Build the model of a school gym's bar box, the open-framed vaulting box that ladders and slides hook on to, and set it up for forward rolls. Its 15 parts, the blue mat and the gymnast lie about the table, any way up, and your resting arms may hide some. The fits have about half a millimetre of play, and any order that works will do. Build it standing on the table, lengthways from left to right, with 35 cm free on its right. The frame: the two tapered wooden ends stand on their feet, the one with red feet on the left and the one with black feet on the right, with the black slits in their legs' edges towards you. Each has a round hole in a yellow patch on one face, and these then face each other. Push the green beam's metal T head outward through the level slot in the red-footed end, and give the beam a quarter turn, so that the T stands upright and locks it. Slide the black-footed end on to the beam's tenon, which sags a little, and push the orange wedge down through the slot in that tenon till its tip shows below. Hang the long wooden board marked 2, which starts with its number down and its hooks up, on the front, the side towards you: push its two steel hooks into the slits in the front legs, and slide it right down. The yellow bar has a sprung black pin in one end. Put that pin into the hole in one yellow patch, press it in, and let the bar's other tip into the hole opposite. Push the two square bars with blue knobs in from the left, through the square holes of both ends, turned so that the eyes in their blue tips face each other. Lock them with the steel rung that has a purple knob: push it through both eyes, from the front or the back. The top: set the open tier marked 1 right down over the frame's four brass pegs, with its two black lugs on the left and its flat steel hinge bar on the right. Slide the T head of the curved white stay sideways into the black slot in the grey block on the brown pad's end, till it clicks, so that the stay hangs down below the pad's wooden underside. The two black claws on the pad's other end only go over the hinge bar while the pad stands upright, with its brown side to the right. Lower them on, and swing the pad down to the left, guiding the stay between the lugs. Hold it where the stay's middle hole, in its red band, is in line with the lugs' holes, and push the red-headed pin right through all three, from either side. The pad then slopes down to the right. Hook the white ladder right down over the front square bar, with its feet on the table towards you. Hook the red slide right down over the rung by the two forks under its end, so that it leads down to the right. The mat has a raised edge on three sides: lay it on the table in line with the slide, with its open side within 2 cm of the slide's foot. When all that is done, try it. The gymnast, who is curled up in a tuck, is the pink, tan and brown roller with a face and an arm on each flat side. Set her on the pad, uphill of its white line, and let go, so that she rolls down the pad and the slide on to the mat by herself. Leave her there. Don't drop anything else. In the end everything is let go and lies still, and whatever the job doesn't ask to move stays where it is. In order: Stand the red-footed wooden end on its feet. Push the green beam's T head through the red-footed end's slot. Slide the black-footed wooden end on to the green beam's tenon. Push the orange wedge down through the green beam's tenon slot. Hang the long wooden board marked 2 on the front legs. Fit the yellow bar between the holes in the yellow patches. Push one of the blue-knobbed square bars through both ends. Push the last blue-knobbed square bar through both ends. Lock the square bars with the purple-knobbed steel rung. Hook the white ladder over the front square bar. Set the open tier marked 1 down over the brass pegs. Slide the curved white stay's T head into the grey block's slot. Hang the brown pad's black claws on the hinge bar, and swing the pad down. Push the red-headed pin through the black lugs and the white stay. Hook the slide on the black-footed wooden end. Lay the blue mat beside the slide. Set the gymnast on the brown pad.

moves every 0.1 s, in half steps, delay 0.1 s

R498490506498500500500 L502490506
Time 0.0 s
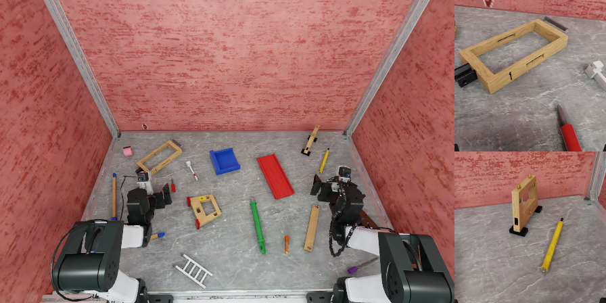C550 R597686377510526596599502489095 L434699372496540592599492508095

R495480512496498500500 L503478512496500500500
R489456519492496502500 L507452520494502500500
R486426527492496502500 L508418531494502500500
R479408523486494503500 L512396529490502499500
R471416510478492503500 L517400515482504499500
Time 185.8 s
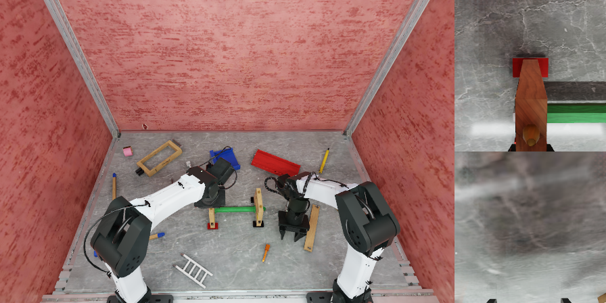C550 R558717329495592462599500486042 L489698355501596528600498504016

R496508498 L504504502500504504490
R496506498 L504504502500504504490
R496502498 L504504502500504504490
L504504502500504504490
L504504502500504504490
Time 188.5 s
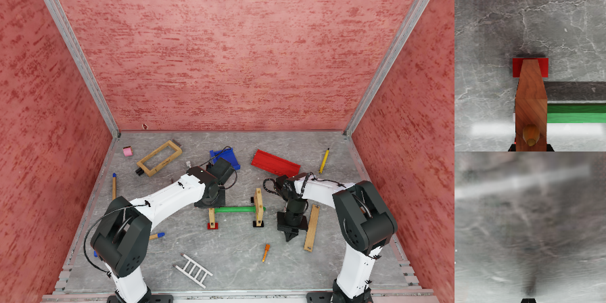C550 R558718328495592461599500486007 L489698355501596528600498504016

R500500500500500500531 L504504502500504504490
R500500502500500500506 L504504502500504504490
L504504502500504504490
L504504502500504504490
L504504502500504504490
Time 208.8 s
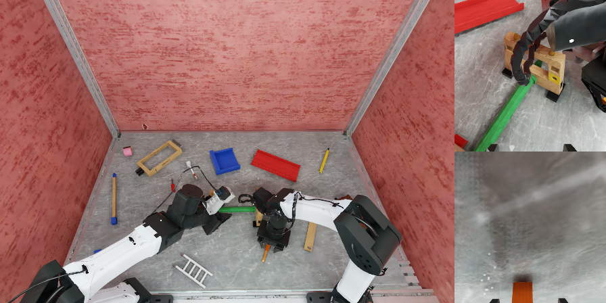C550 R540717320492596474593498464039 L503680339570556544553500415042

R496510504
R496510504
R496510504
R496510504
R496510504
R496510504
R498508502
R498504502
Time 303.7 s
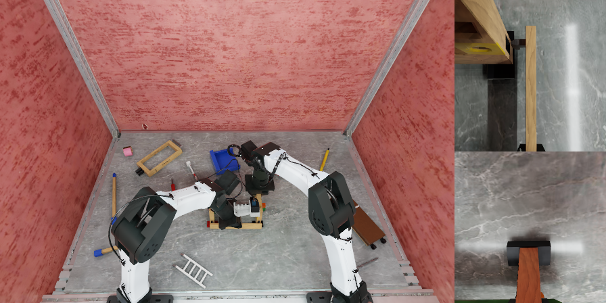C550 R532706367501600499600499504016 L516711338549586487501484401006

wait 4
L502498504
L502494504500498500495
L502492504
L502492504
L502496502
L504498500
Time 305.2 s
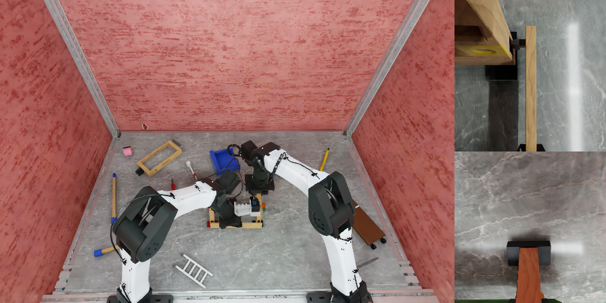C550 R532706367501600500600499504016 L516711339549586487501485401006

L500506502
L496506502
L494506502
L492502504
L490500503
L492498504
L492496504
L496494502
L498492502
L500496502
hold
L500500504
L502502506
L501502512
L499504518
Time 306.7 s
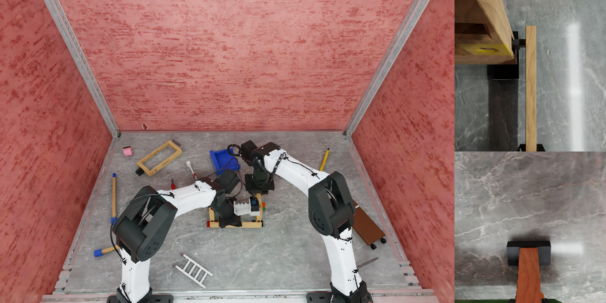C550 R531706368501600500600499504016 L516711339549586487501485401006

L499504516
L501504516
L501504516
L499504516
L501504516504496500495
L501504516504496500495
L501504516504496500495
L501504516504496500495
L501504516504496500495
L501504516504496500495
L501504516506496500495
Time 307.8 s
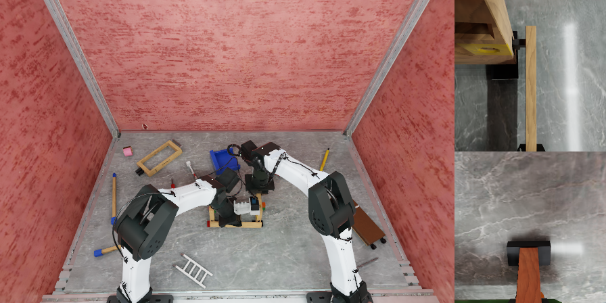C550 R531706368501600500600499504016 L516711339549586485500483402006

L501502516506496500495
L501502510506496500495
L502500504506496500495
L502500498506496500495
L502498494506496500495
L503498488506496500495
L503496484506496500495
L501496484506496500495
L501494484
L501494490
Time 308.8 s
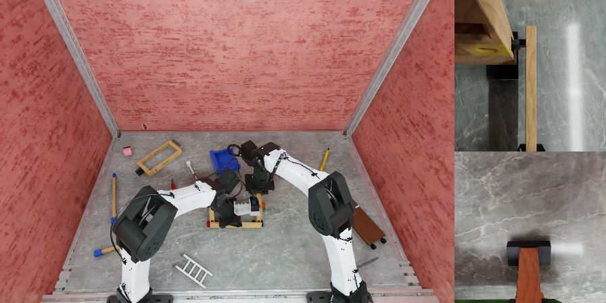C550 R531706368501600500600499504016 L516711339549586487501485401006

L500496494
L500496500
L500496504
L500496502
L502496500
L502496500
L502496500
L502496502
L502496502
L502496502
L502496502
L502496500
L502496502
L502496502
L502496500
L502496500
L502496500
L502496502
L502496502
L502496502
hold
L502496500
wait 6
L502496502
L504494502
L504492502
L502488504
L504490504
L508492504
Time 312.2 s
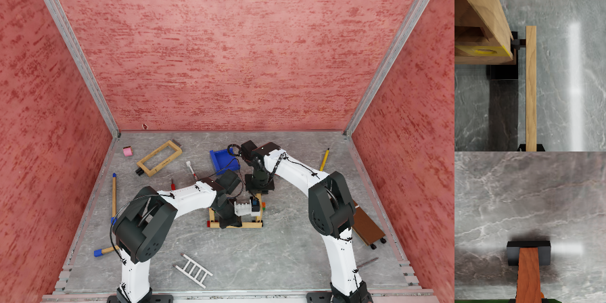C550 R531706368501600500600499504016 L516711339548587488502485401006

L510494503
L510496503
L510498505
L510500505
L508502504
L506506506
L504506506
L502506506
L500504506
L500504504
L498502506
L498498506
L498496506
L498494506
L502492506
L504492506
L504494508
L506496508
L505498510
L505500512
L505500518
L505502522
L505502522
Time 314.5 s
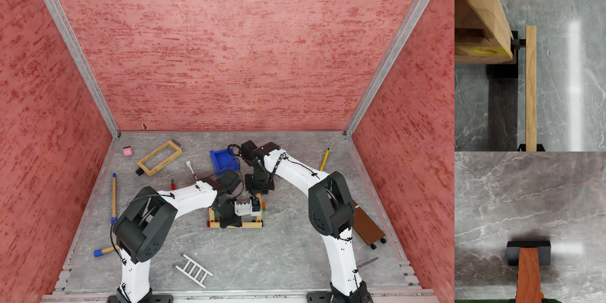C550 R531706368501600500600499504016 L516711339547587488502485401006

L505502522502500494495
L505502520502500494495
L505502520502500494495
L505502520502500494495
L505502520502500494495
L505502520502500494495
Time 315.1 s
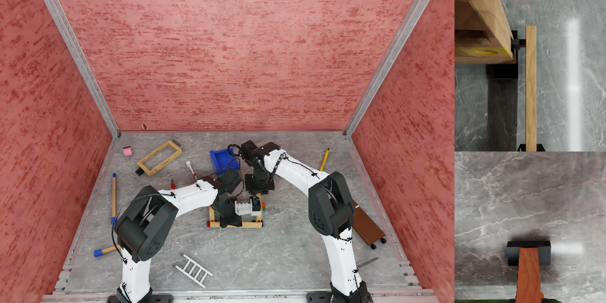C550 R531706368501600500600499504016 L516711339546588487502484401006

L505502520504500494495
L505502520504500494495
L505504520504498494495
L505502520504498494495
L505502520504498494495
L505502520504500494495
L505504520504500494495
L505502520504498494495
L505502520504498494495
L505502520504500494495
L505502520504498494495
L505502520504498494495
L505502520504500494495
L505502520504500494495
L505502520504498494495
L505502520504500494495
L505502520504500494495
L505504520504498494495
L505502516504500494495
L505502510504500494495
L504500504504500494495
L504500500504500494495
L504500494504500494495
L505498490504500494495
L503498486
L501496482
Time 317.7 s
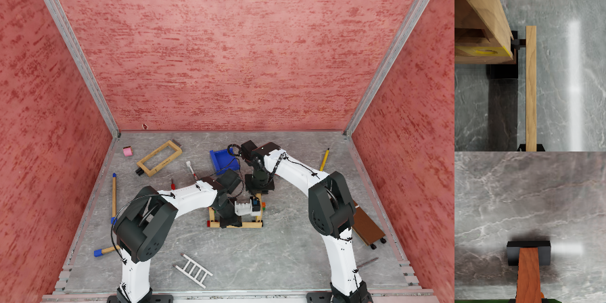C550 R531706368501600500600499504016 L516711339547587488502485401006

L501496486
L501496490
L500498494
L500498500
L500498502
L502498506
L502498504
L502498504
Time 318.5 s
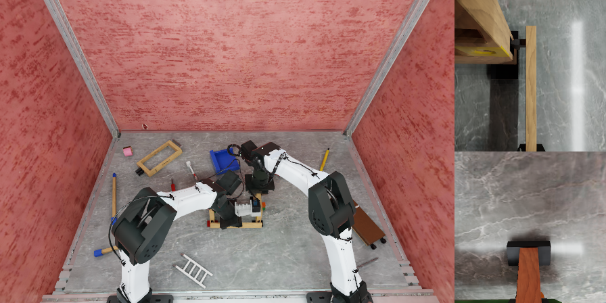C550 R531706368501600500600499504016 L516711339547588490503487401006

L502500504498504496495
L502500504498504496495
L502500504498504496495
L502500504498504496495
L504500504498504496495
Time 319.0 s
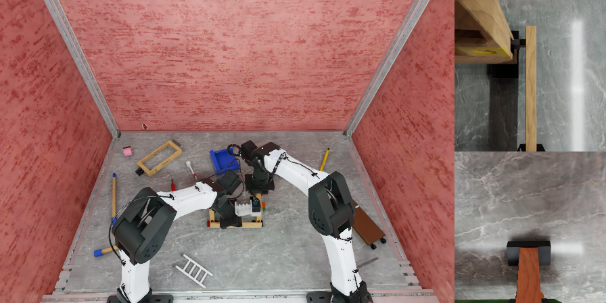C550 R531706368501600500600499504016 L516711339547588490503487401006

hold
hold
L504500502498502494495
L504500502498500494495
hold
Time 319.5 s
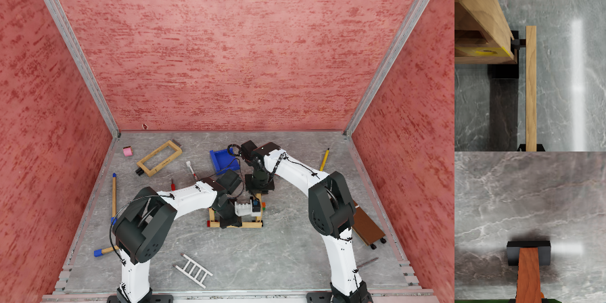C550 R531706368501600500600499504016 L516711339547588489502487401006

hold
hold
hold
hold
hold
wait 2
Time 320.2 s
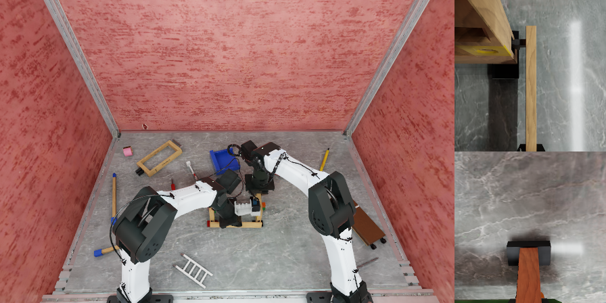C550 R531706368501600500600499504016 L516711339547587488502486401006

hold
hold
hold
hold
hold
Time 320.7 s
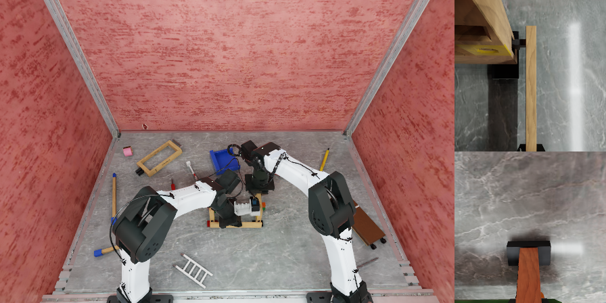C550 R531706368501600500600499504016 L516711339548587488502485401006

L504496502
L504494502
L506494502
L506492504
L508492504500502498495
L512494503
L512496503
L512500503
L512502503
L510504505
L506504504
L504504506
L502502506
L498502506
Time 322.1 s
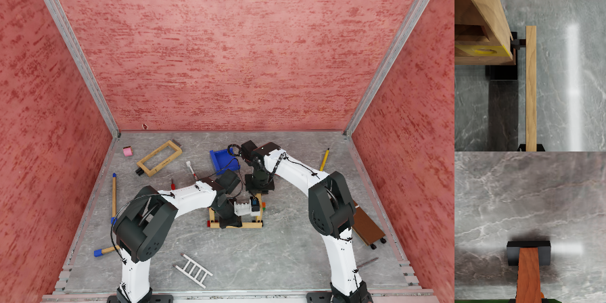C550 R532706368501600500600499504016 L516711339549586487501484401006

L498500508
L496498508
L496494508
L496492508
L498490508
L502490508
L502490508
L503492510
L503496512
L503498512
L503498518
L503498524
L503498524
L503498524
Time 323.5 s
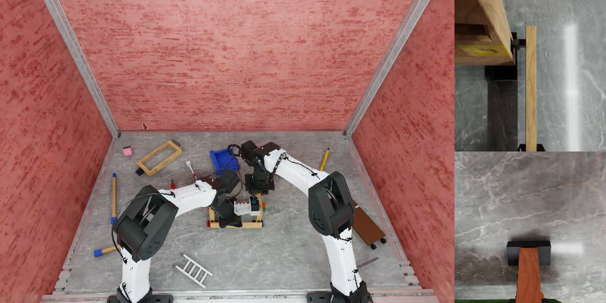C550 R532706368501600500600499504016 L516711339549586486501483401006

L503498524508500500495
L503498524508500500495
L503498524508500500495
L503498524508500500495
L503500524508500500495
L503498524508500500495
L503498518508500502495
L503498514508500502495
L504496508510500503495
L504496502510500503495
L502496498510500503495
L502494492510500503495
L501494490510498503495
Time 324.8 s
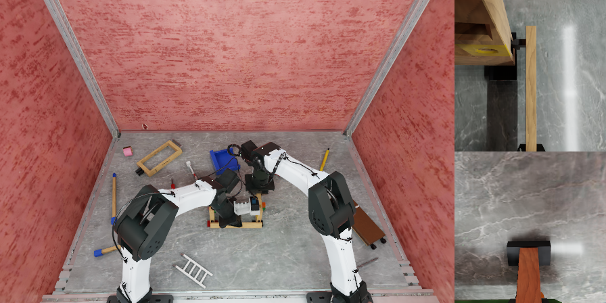C550 R532706368501600500600499504016 L516711339550585485501482402006

L501492486508500502495
L499490488508500504495
L491488489504500506495
L483492487499500510495
L477498483495500512495
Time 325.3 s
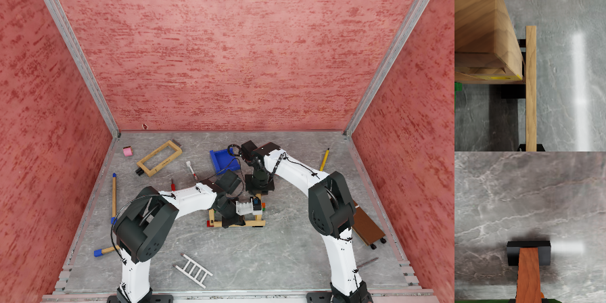C550 R531706367501600500600499503016 L519711340554584491501488401006

L477500483493502514495
L477500487493502514495
L477500487493502514495
L477500487493500514495
L477500487493500514495
L477502487493500514495
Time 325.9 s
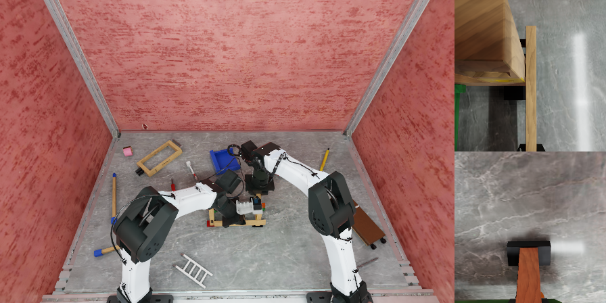C550 R531706367501600500600499503016 L519711341554584491501489401006

L477502487493502514495
L477502487493502514495
L477502487493502514495
L477502485493500514495
L477502485493500514495
L477502485493502514495
L477502487493502514495
L477502487493502514495
L477502485493500514495
L477502485493500514495
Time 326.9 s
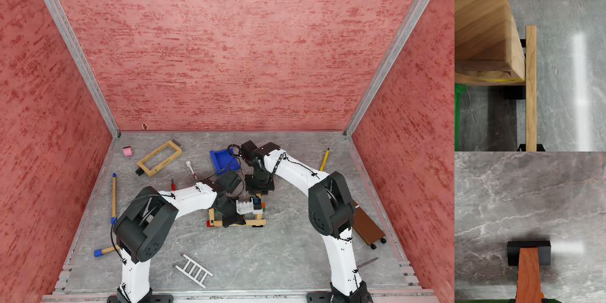C550 R531706367501600500600499504016 L519710341554584491501489401006

L477504485493500514495
L477504485493502514495
L477504485493502514495
L477504485493502514495
L477504487493500514495
L477504485493500514495
L477504485493500514495
L477504485493500512495
L477504485493500512495
L477504485493500512495
L477504485493500514495
L469506480493502518495
L463508478491502520495
